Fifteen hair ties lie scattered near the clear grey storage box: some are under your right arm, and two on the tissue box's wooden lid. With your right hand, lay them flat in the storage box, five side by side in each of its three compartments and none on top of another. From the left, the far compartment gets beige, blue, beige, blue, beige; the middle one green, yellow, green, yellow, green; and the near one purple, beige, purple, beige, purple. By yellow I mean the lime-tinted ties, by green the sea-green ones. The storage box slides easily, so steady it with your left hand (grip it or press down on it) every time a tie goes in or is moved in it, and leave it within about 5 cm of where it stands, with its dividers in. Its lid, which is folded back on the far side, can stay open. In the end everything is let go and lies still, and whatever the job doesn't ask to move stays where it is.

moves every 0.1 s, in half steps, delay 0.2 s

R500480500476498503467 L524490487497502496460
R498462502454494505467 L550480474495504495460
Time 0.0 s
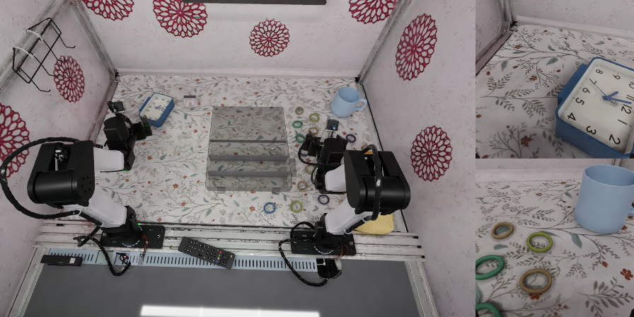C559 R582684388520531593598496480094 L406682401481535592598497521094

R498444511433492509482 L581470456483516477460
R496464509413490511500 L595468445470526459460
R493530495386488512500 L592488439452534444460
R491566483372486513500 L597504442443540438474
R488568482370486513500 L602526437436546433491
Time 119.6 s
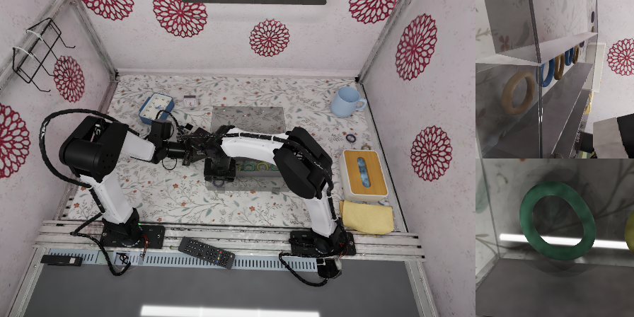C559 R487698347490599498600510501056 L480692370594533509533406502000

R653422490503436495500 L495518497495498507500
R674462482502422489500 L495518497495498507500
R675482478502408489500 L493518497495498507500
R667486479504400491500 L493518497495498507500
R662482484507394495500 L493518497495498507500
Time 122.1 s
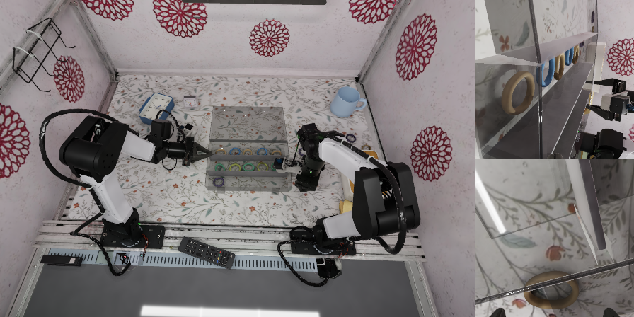C559 R561699345503600500532499595060 L480692370594533509533406502000

R495496497 L495518497495498507500
R498496498 L493518497495498507500
L493518497495498507500
L493518497495498507500
L495518497495498507500
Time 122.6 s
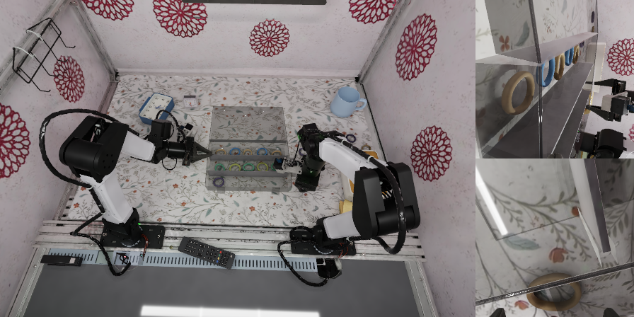C559 R560699345501600500531500595060 L480692370594533509533406502000

L495518497495498507500
L495518497495498507500
L493518497495498507500
L493516497495498507500
R501512506 L493518497495498507500
R500524508 L495518497495498507500
R500532508 L495518497495498507500
R501540504 L495518497495498507500
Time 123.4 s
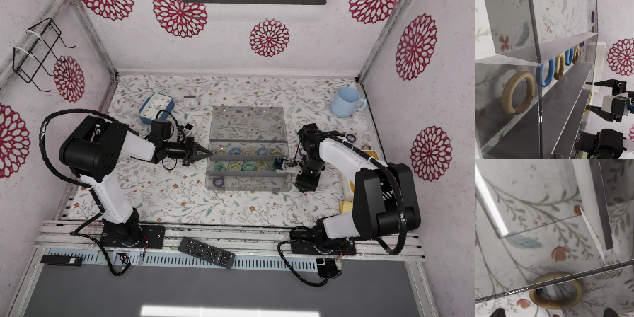C559 R560698345501600500531500595060 L480692370594533509533406502000

R502544500498500498492 L493516497495498507500
R502544500498500498492 L493518497495498507500
R502534500500500500470 L493518497495498507500
R502526500500500500474 L495516497495498507500
R502518500500500500486 L495518497495498507500
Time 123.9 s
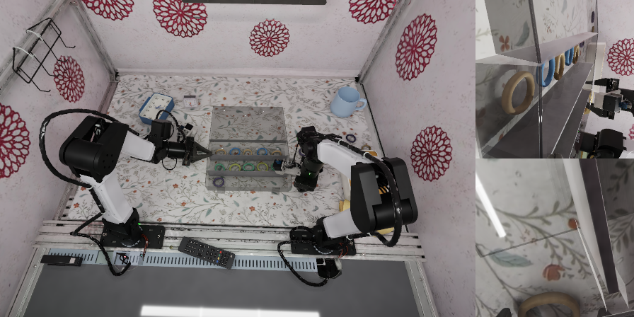C559 R560703346501600501531499595047 L480692370594533509533406502000

R502516498500500498489 L495518497495498507500
R501484496498500498490 L493518497495498507500
R501452496498500498490 L493518497495498507500
R502402498500510498490 L493518497495498507500
R498362502502522500490 L495518497495498507500
R472366493498542498490 L495518497495498507500
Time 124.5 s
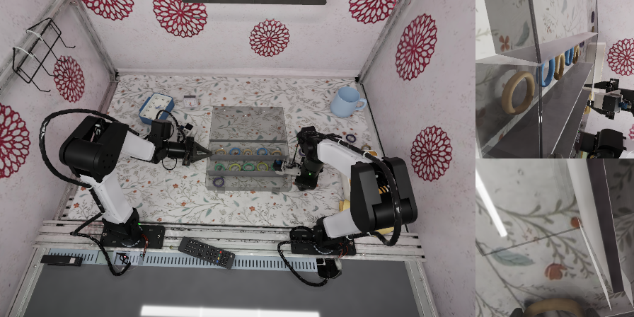C559 R560701346501600500532499595038 L480692370594533509533406502000

R448392476489556498490 L495518497495498507500
R411440462483574497490 L493518497495498507500
R387470463483590497490 L493516497495498507500
R377494473485604499490 L493518497495498507500
R375500486491614498490 L495518497495498507500
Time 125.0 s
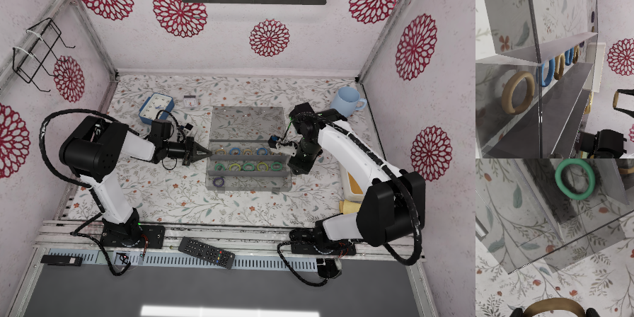C559 R549678348499600505552496585038 L480692370594533509533406502000

R369500495498618498490 L495518497495498507500
R362498501500618498490 L495518497495498507500
R355500500500612500490 L493518497495498507500
R353502500500606500490 L493518497495498507500
R380514501500584498490 L493516497495498507500
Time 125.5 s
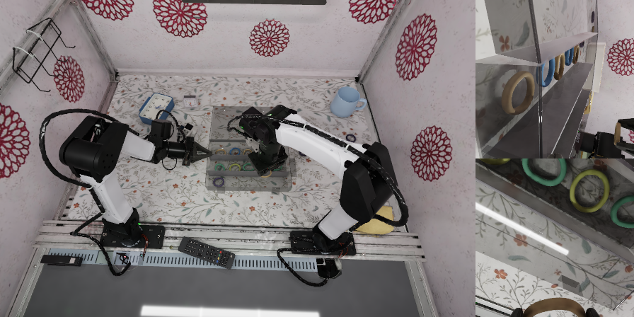C559 R522678346501600500590499544038 L480692370594533509533406502000

R407526504500564498490 L495516497495498507500
R450538506501542496490 L495518497495498507500
R471540510502528498490 L495518497495498507500
R480540510504516499490 L493518497495498507500
R484544511504508499490 L493518497495498507500
